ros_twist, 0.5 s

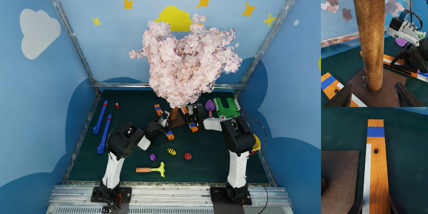R 499 -139 28, 71 24 -66, 32 -95 1, 36. L 421 4 99, 82 -57 -9, -57 -82 -5, 59. Camera -126 62 870, 64 0 -77, 1 -100 1

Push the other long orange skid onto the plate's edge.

right_twist: {linear: {x: 0.001, y: 0.001, z: -0.002}, angular: {x: -0.01, y: 0.03, z: -0.01}}
right_gripper: {position: 0.000}
left_twist: {linear: {x: 0.065, y: -0.046, z: -0.004}, angular: {x: 0.00, y: -0.01, z: 0.00}}
left_gripper: {position: 0.060}
